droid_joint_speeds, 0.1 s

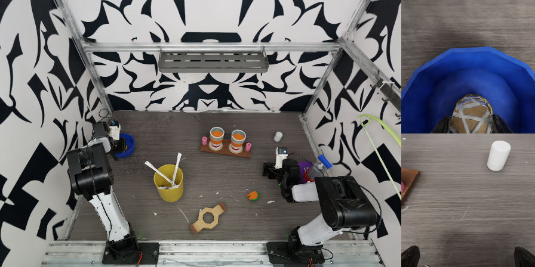R joints 2 90 20 38 4 0, 364 -303 42, 85 -5 -52, -3 -100 5, 91. L joints 19 115 74 -12 12 17, 469 446 40, 58 1 -81, 1 -100 0, 39. Camera -151 59 883, 64 -1 -77, -1 -100 1

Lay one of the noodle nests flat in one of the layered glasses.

[0.00, 0.00, 0.00, 0.00, 0.00, 0.00, 0.00, -0.03, -0.12, 0.13, -0.42, -0.04, -0.03, 0.59]
